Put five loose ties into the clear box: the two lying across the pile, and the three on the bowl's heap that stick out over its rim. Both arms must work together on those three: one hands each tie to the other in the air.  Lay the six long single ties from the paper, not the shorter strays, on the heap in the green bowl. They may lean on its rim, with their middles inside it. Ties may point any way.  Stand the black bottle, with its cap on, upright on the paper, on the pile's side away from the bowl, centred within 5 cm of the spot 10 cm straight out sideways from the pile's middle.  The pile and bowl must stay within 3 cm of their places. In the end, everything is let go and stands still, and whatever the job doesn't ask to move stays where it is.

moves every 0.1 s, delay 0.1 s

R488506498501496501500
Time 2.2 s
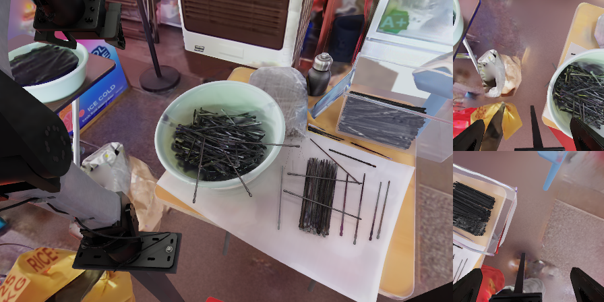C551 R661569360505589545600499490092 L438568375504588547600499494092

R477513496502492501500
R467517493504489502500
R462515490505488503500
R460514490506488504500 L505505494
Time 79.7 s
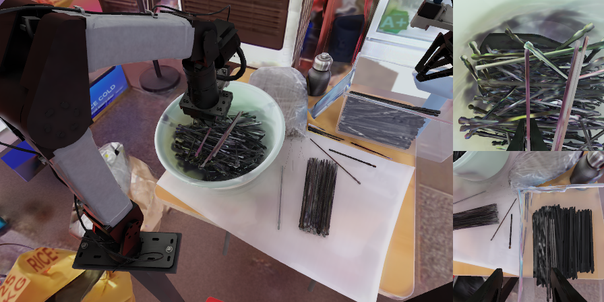C551 R601592379447584511545518587050 L488619370505599516594501466012

L506473492
L515468485505500498500
L526468482512498494500
L529474472513496494500
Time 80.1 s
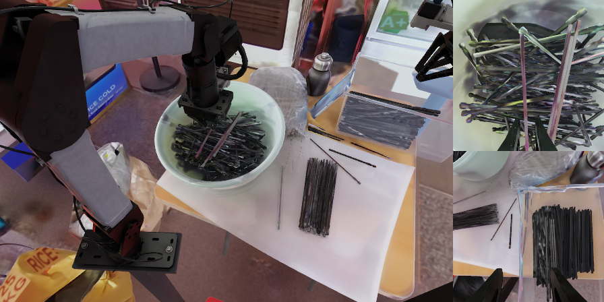C551 R601592379447584511545518587050 L489615366505599514593501463018

L523484469512493496500
L519494468511491498500
L519496469511491498500
L519494470512490497500
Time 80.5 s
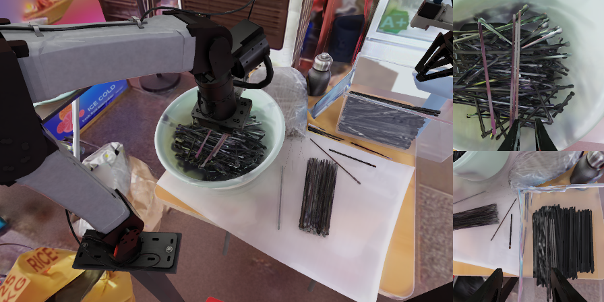C551 R601592379447584511545518587050 L499610354510596525592500462018

L519492471512489497500
L518493472513489496500
L518493472513488496500
L518495473514488496500
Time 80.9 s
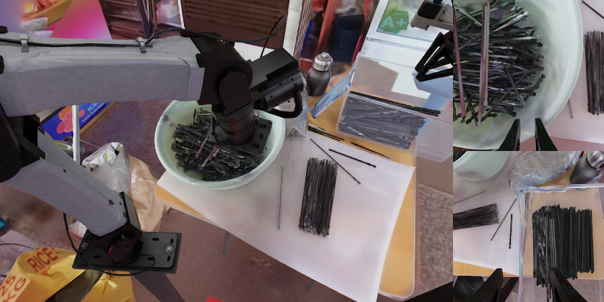C551 R601592379447584511545518587050 L506609341512593534593501463018

L520497474515488495500
L521505477516488495500
L523510479517488495500
L524518485518488494500
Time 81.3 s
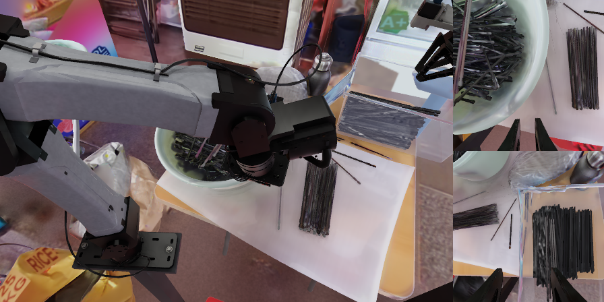C551 R601592379447584511545518587050 L513610330514588545594502467018

L524523490518488494500
L519530497518489494507
L516533501518490495507
L508522504514493497500
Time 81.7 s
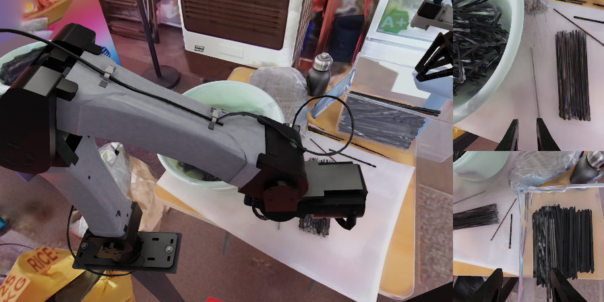C551 R601592379447584511545518587050 L522619325515580558597501474023

L506520507513494497500
L507518508512495496500
L506522507512496498500
L502517505510498500500
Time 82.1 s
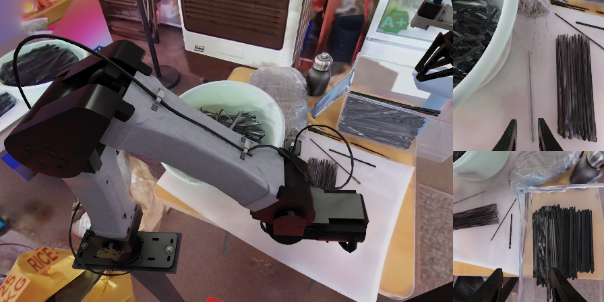C551 R601592379447584511545518587050 L525627326514574565598499479024

L502512504509498500506
L502510504508498499506
L503512503508499499500
L501512503507499500500
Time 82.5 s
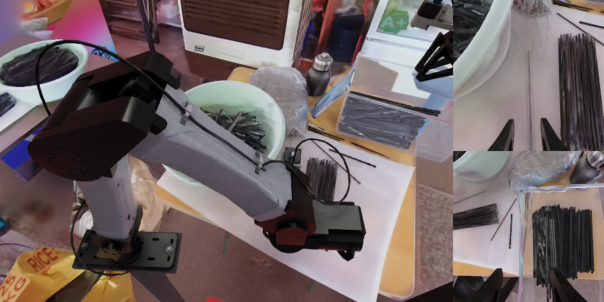C551 R601592379447584511545518587050 L526631327514571569598499481030

L501510503507499500500
L501510503507499500500
L501510503507499500500
L500510503507499501500
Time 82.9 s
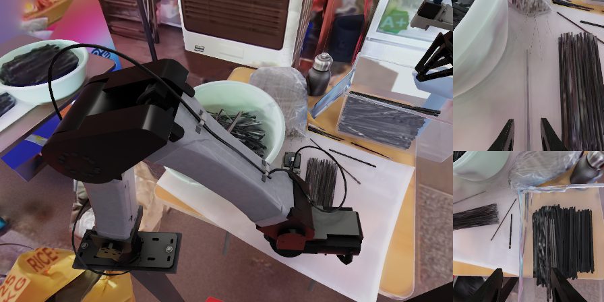C551 R601592379447584511545518587050 L527634328515569571598499481030

L499506502506499501500
L499503501505499500500
L500502501505499500500
L500502501505499500500
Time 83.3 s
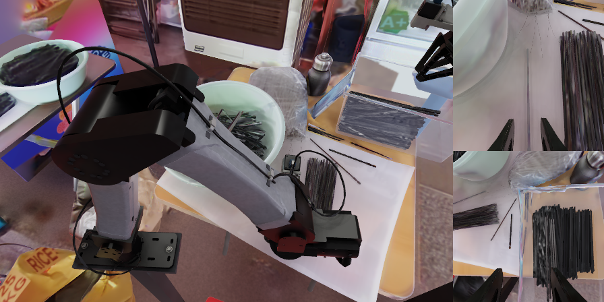C551 R601592379447584511545518587050 L527636328514568572598500481030

L500502501505499500500
L500501500504500499500
hold
hold
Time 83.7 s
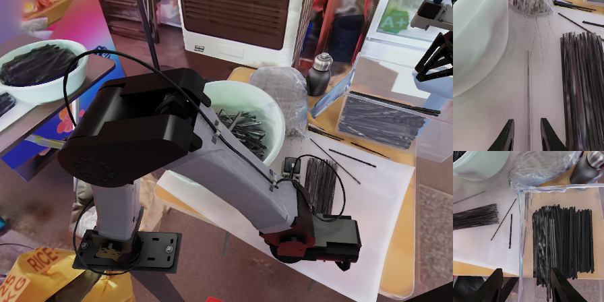C551 R601592379447584511545518587050 L527636328514566574598500482030

hold
hold
hold
hold
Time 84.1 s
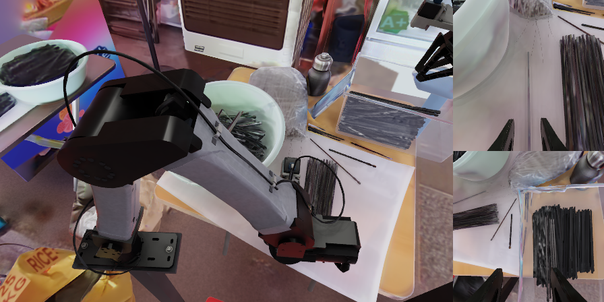C551 R601592379447584511545518587050 L527636329514565575598500482030

L502510502
L503518505
L501524507
L498524509500501503500
L498515507500501503500
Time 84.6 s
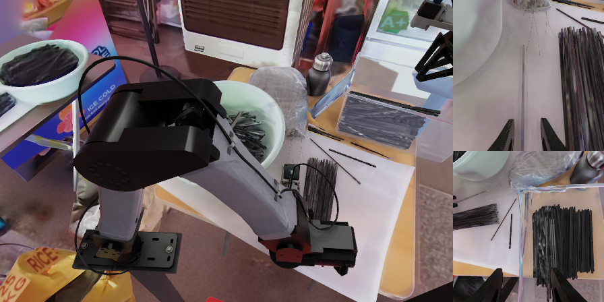C551 R601592379447584511545518587050 L529642328517564575598496481030

L496507507500500504500
L495506506499500504500
L496506505498499504500
L495506505498499504500
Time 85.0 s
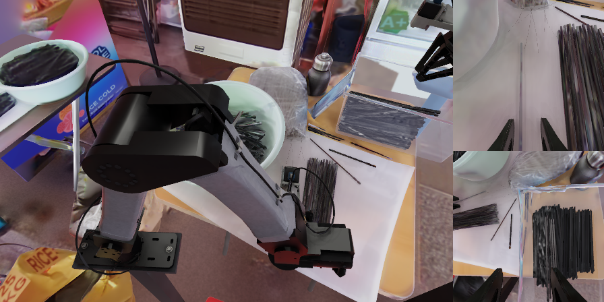C551 R601592379447584511545518587050 L529643329518563576598496480030

L496506505498499504500
L497506504498500503470
L497506502497500503470
L497506501497500503491
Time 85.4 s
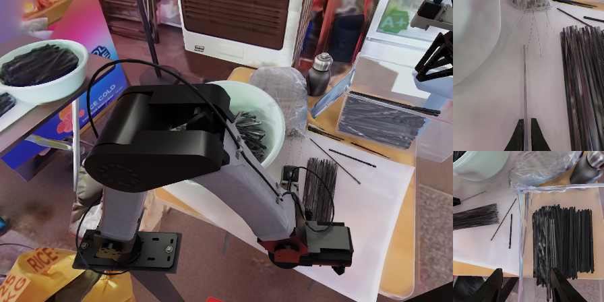C551 R601592379447584511545518587050 L529643330516562576598497481006

L498506500497500503500
L498506500497500503500
L499505500497500502500
L507495498497500502499
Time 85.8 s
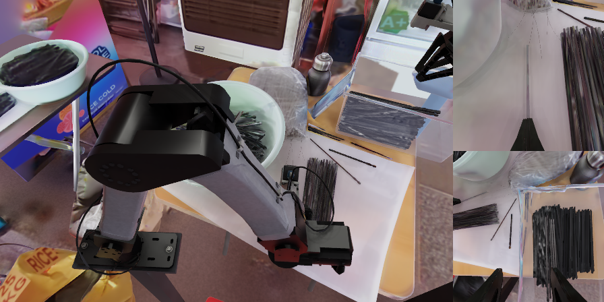C551 R601592379447584511545518587050 L528643330516562577598498481002

L515484496497500501499
L524466495497500499499
L531450495498500496499
L523436501500500493499
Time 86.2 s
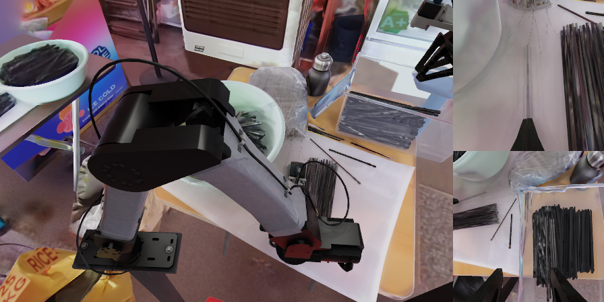C551 R601592379447584511545518587050 L530640330511566574598506481002

L513427506501500491499
L503421510501500490499
L502416512502500489500
L500421511502500490499
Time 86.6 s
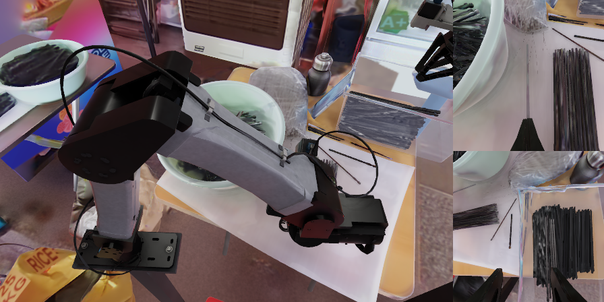C551 R601592379447584511545518587050 L530624331509567574598507481002

L499426511502501491499
L502446507502501491499
L505462504502501491499
L504474502502501493499
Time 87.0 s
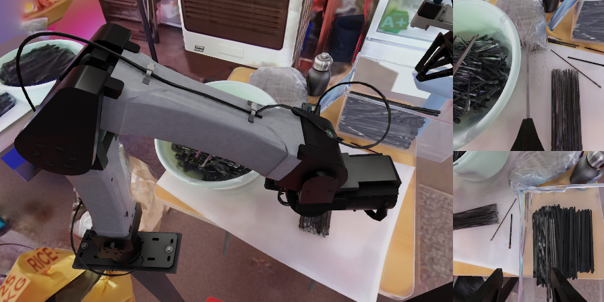C551 R601592379447584511545518587050 L529609334511567574598505481002

L504477501502500493499
L504477502502500493499
L504477502502500493499
L503479502502500493499
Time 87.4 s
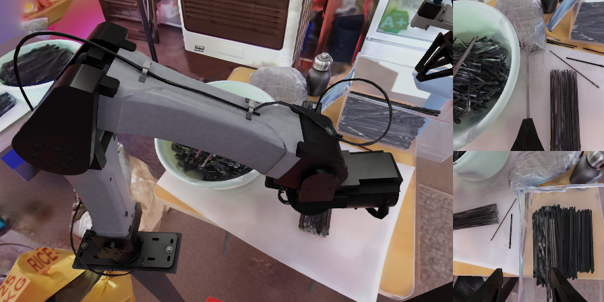C551 R601592379447584511545518587050 L529607334512567574598504481002

L502484502502500495499
L501491502502499498499
L500497501
hold
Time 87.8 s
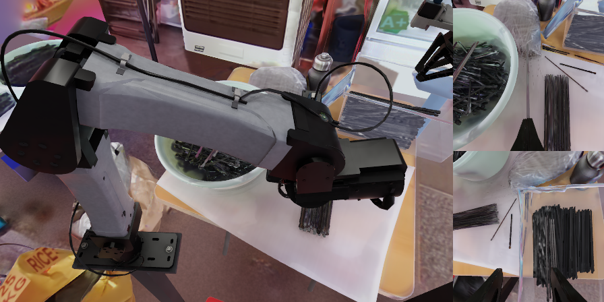C551 R601592379447584511545518587050 L530602334515566574598499481002

hold
hold
L500502500
L500503499
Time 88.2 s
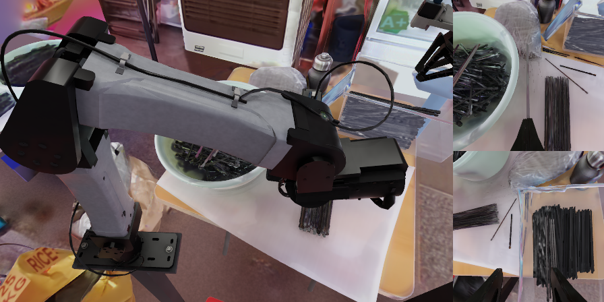C551 R601592379447584511545518587050 L530602335515565575598499481002

L500503499
L500503499
L500503499
L501502499
L501502500
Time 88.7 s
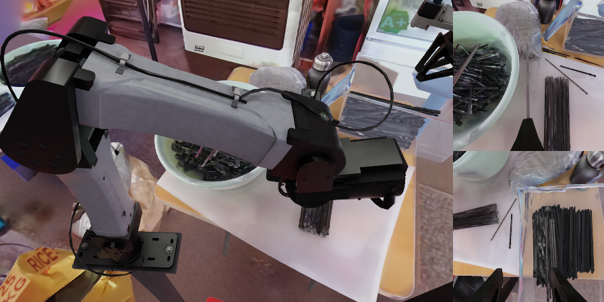C551 R601592379447584511545518587050 L530602335515565575598498482002

L501502500
L501502500
hold
hold
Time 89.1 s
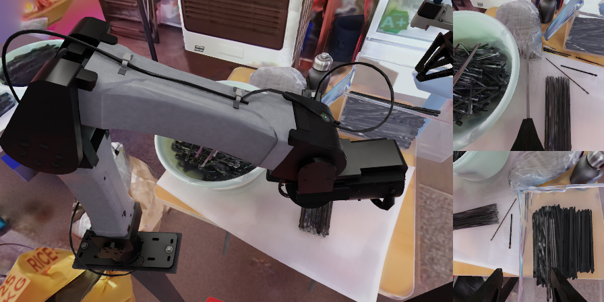C551 R601592379447584511545518587050 L530602335515565575598499482002

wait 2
L490501508
L480502517
L469505525
L462504528
L462505527500503502499
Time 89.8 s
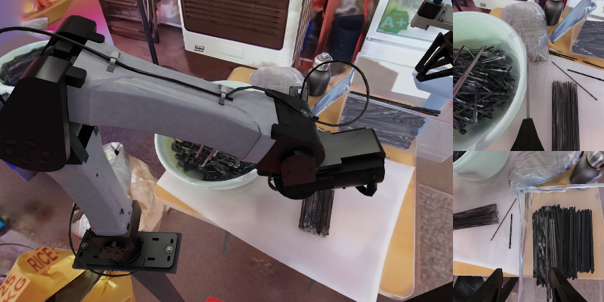C551 R601592379447584511545518587050 L525604340514564576599498484002

L462510525499504504499
L463514524498504505499
L464516523498505505499
L465518522498505504499
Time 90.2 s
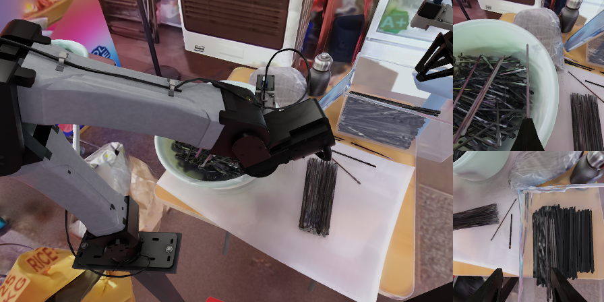C551 R601592379447584511545518587050 L514606351514563577599496486002

L465519521498506505499
L470524517497506505499
L474529513497506505499
L484531505497506504499
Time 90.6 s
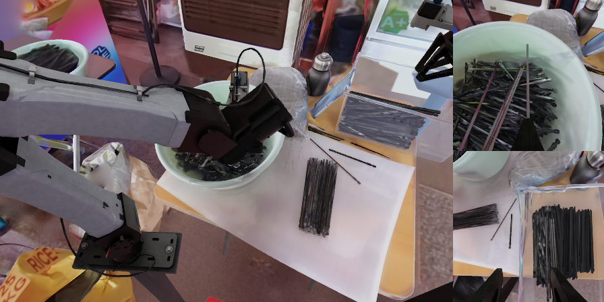C551 R601592379447584511545518587050 L504610359513562577599496486002

L491531499497506504499
L496521495497506503499
L496515496497504503499
L496512496497503502499
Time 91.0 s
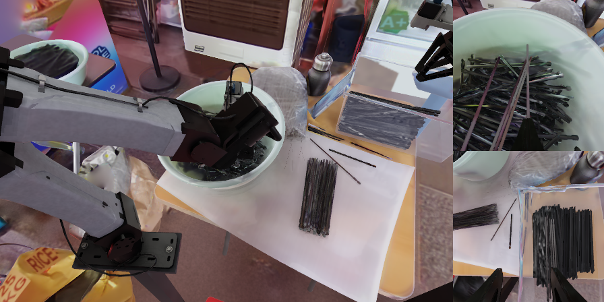C551 R601592379447584511545518587050 L502616361514563577599498483002

L496511497497502502499
L496510497497502502516
L496508497498502501516
L499493494498502501511
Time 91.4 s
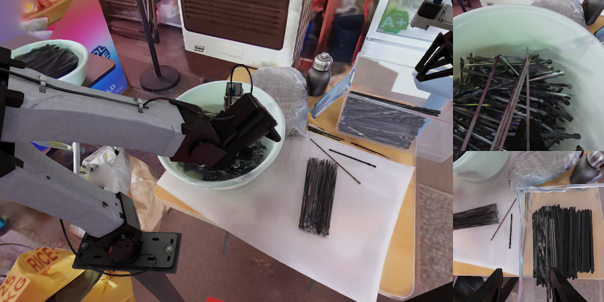C551 R601592379447584511545518587050 L501617360514563576599499483006

L502476492
L517466496500509499500
L533458503502516494500
L542466505500524497500
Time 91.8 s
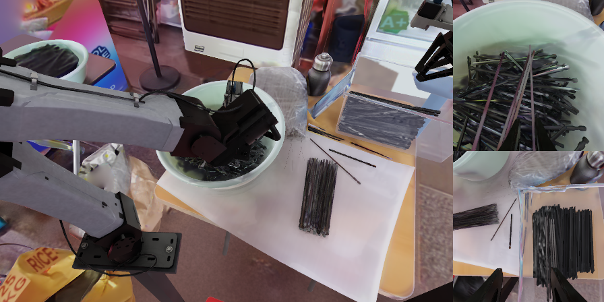C551 R601592379447584511545518587050 L501615359513567573598504480017

L546473506500528500500
L548477509499530502500
L549482508499531504500
L550483508499532504500
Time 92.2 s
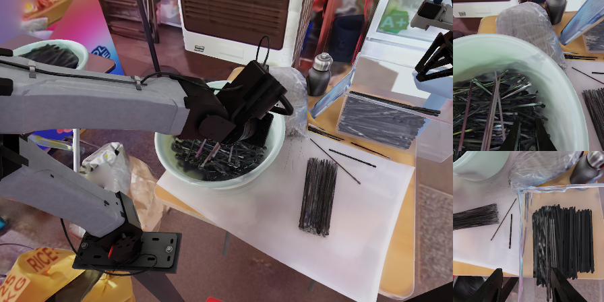C551 R601592379447584511545518587050 L513608362530567568590503457017

L552481507499532503500
L552480507499533503500
L552479507499533502500
L550481505499533502500
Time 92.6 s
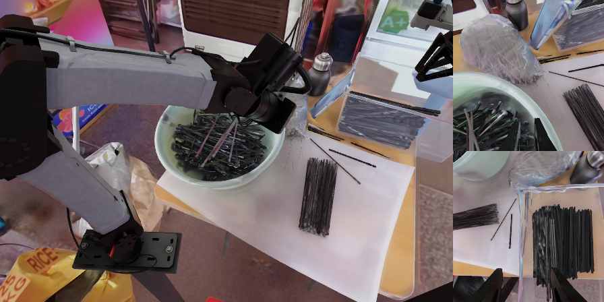C551 R601592379447584511545518587050 L526606366542570557577506436017

L549482504499533502500
L546485503499533501500
L544487503500533500500
L540492502500533500500
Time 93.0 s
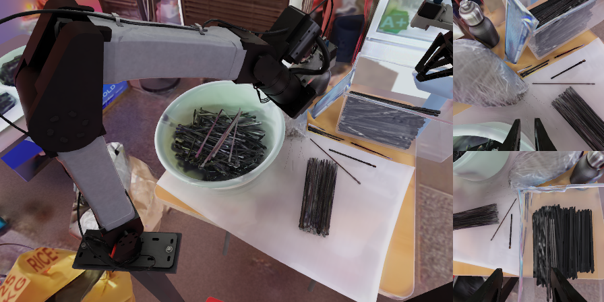C551 R601592379447584511545518587050 L541603370554575539552508415017

L538495500500533501500
L534500499499533500500
L532502499499533499500
L528506499499533499505
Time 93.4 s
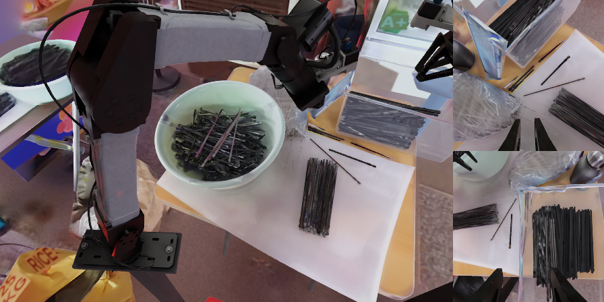C551 R601592379447584511545518587050 L550605372558578523528507404017

L525509498500533499505
L522514497500533498506
L519517497500532497500
L516522496500532497506
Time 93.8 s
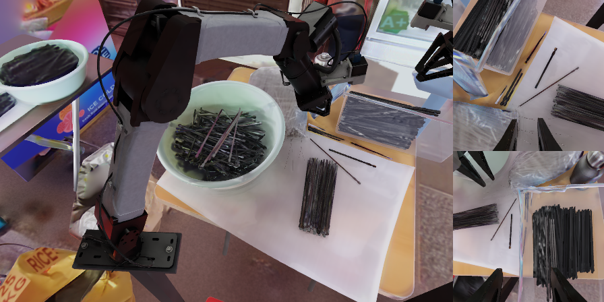C551 R601592379447584511545518587050 L556613374557582500495504400024

L513526496499532497500
L511526496499531497505
L510522496500528496500
L509516497501524494500
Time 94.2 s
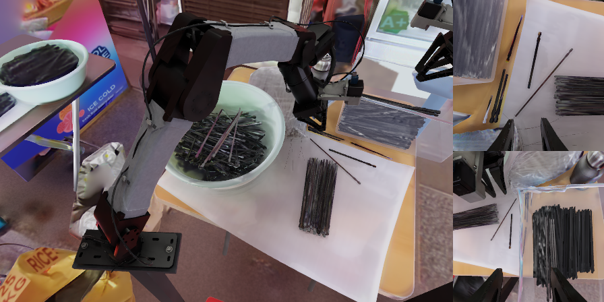C551 R601592379447584511545518587050 L557626373551584482468499405031

L509505497501517493500
L508502498500514494500
L507502498499512495500
L507504499499511495500
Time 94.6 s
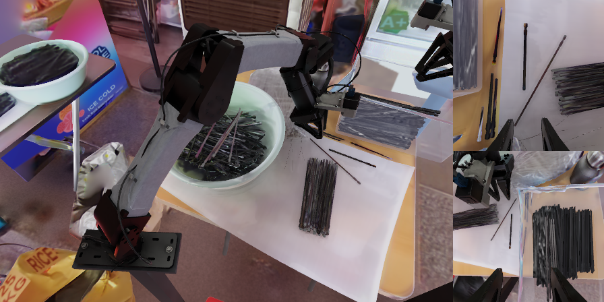C551 R601592379447584511545518587050 L558631373547584474452500412032

L506506498498509496500
L506504498498508496500
L506502499498508496500
L506502499498507496500
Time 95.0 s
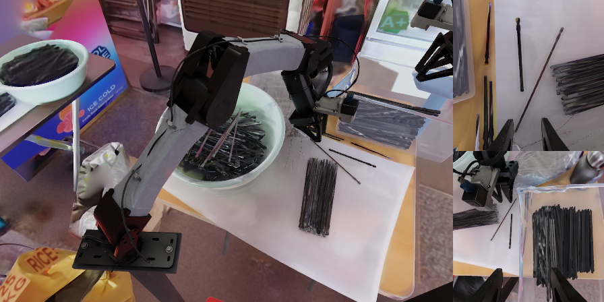C551 R601592379447584511545518587050 L558635373545584470445500416032

L506502499498507496500
L505500498498505496500
L506498498498504496500
L505495498497502496500
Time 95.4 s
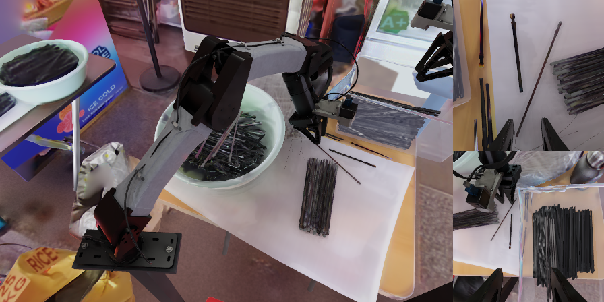C551 R601592379447584511545518587050 L558637373543585468441500420032

L505495498497501496500
L505495498497501496500
L505495497497501496500
L504496498497501497500
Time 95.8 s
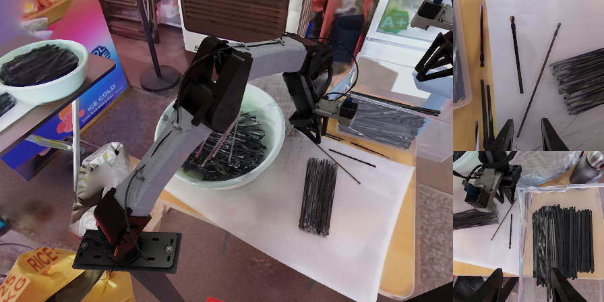C551 R601592379447584511545518587050 L559637373544584467440500420032

L503498499
L502499500
hold
hold
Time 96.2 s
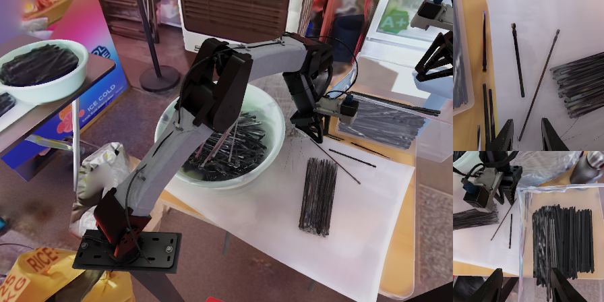C551 R601592379447584511545518587050 L560636373546582465439500421032

hold
L500510499
L501520497
L501529495
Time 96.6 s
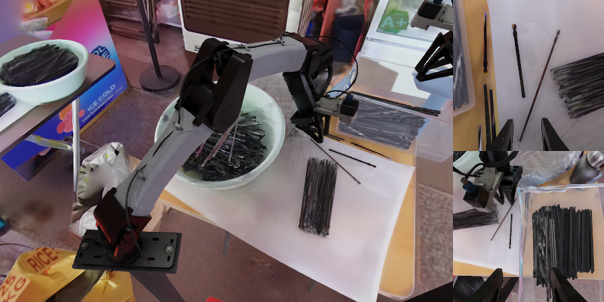C551 R601592379447584511545518587050 L560636373547582466439501421032

L498533491497499504500
L498525491497499504500
L497518491497499504500
L498511492498499503500
